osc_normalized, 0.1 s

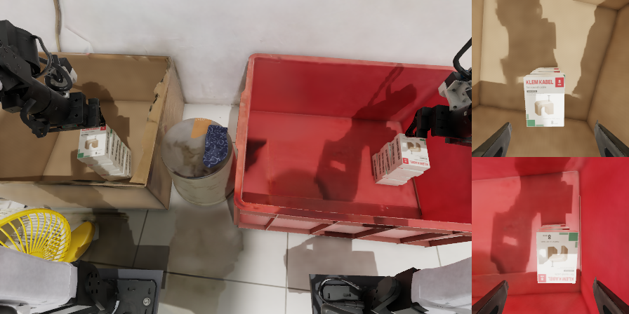R 349 -429 226, 25 -3 -97, -14 -99 -1, 85. L 348 361 243, 26 3 -97, 16 -99 1, 85. Camera 46 6 730, 43 1 -90, 3 -100 0

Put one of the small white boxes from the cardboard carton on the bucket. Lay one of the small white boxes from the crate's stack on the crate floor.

[0.004, 0.002, -0.022, -0.003, -0.006, 0.002, -0.82, -0.002, 0.001, -0.030, -0.002, 0.005, -0.003, -0.84]
